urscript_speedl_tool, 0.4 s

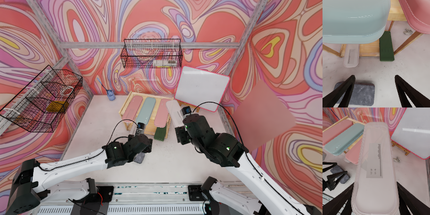R 104 502 284, -22 67 71, 95 -1 30, 69. L -99 636 293, 22 67 71, 97 -5 -24, 84. Camera 795, 0 77 63, 100 0 0

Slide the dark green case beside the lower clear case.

speedl(in_tool([0.000, 0.000, 0.000, 0.00, 0.00, 0.00]), a=5) # right
rq_move(176) # right
speedl(in_tool([-0.066, 0.056, 0.075, 0.00, 0.06, 0.08]), a=5) # left
rq_move(22) # left
